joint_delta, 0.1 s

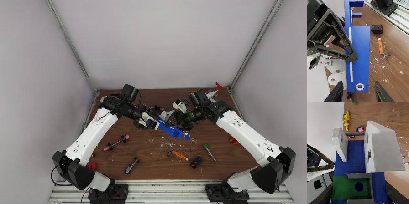R joints 31 85 84 -56 -41 33, 242 -25 264, -1 77 -63, 18 -62 -76, 72. L joints -28 86 92 -68 43 97, 247 53 294, 0 -76 -65, -70 46 -55, 50. Camera -110 37 879, 64 3 -77, 1 -100 -4

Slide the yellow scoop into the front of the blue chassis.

R517489450554543459489 L530473452524488449491
